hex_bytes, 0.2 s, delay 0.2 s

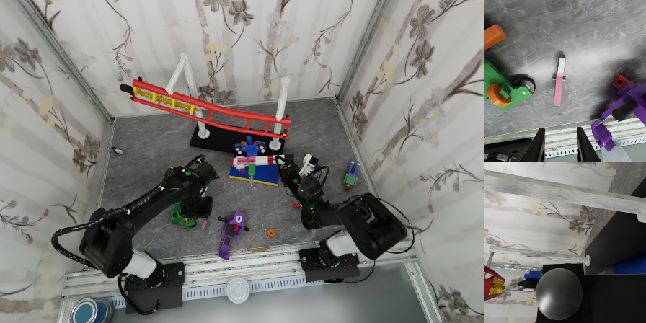R 116 797 471, -45 3 89, 16 99 5, 19. L -163 867 282, 9 98 -15, 99 -10 -6, 29. Camera 961, -2 86 51, 100 2 0

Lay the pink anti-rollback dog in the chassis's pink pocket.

800800800800800800F587DE81883E857820879AFC
